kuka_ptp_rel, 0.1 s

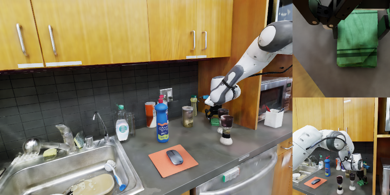R joints -29 45 10 -95 -26 152 -144, 689 -254 14, 18 -16 -97, 62 78 -1, 62. Camera -21 575 441, 90 -38 -21, -40 -91 -8

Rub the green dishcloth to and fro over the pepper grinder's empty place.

PTP_REL {A1 0.76, A2 1.33, A3 0.05, A4 2.55, A5 0.28, A6 -1.28, A7 -0.02}
GRIP(21.6)
